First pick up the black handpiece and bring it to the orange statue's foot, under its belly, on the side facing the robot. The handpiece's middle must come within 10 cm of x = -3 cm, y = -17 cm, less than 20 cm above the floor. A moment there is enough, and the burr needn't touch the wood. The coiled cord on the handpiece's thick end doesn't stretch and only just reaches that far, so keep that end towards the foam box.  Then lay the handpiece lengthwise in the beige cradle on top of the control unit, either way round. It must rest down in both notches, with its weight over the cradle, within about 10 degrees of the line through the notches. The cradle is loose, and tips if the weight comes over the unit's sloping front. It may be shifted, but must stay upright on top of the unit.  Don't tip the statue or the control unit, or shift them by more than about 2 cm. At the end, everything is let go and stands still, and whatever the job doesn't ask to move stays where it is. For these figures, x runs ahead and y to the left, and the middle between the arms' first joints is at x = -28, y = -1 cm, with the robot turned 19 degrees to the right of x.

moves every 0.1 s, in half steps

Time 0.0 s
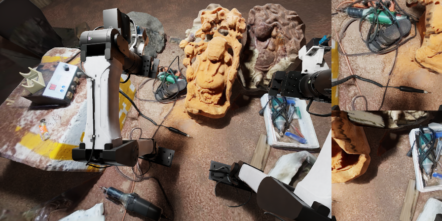C565 R581604311511588547597500476095 L466602341512588547597501474094

L504520494500510500500
L509538489499522503500
L514562478499536503500
L520568477501546504500
L516544486504538501500
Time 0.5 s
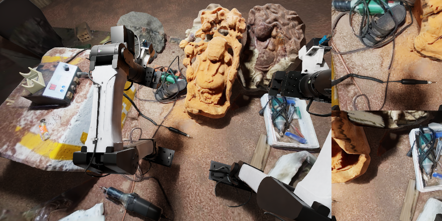C565 R581604311511588547597500476095 L466613338515590541593501462094

L520544489506542500494
L522550491508546499494
L519546487504538501500
L520548485504542501500
L521552487506546500500
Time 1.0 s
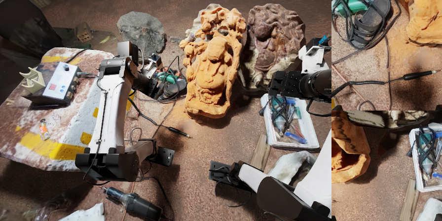C565 R581604311511588547597500476095 L469625334523591535580503440089

L518544485504538499500
L520550483504542499495
L522554484506546498495
L520548483503538497500
L521552480503542497500
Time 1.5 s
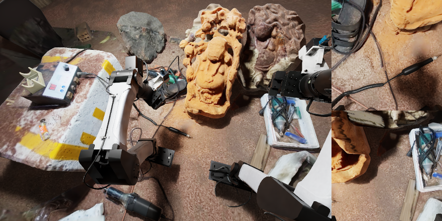C565 R581604311511588547597500476095 L471637330528592527565503424085

L522554482505546496500
L520546483503538497500
L521552480501540497494
L523558482503546497494
L522552482499538498500
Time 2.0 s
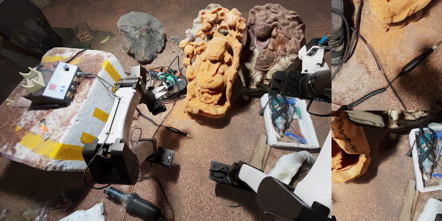C565 R581604311511588547597500476095 L473650327532593520544504410079

L522558478499542498500
L527560478501546497500
L524552477499540496500
L525558475497542497495
L526562477499546496495
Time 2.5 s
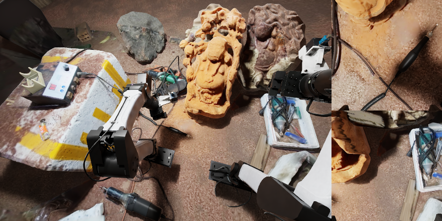C565 R581604311511588547597500476095 L475661324533594511521504402076

L526552477498540494500
L525558473497542497500
L526560477499546496500
L523552475499538496500
L522558472497540497495
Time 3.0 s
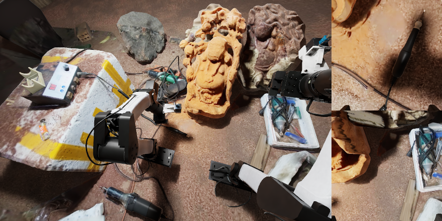C565 R581604311511588547597500476095 L478674320533594501497502400074

L521558474499542496495
L520552477497538497500
L517550475495534497500
L515540480497530499500
L513538477497528499500
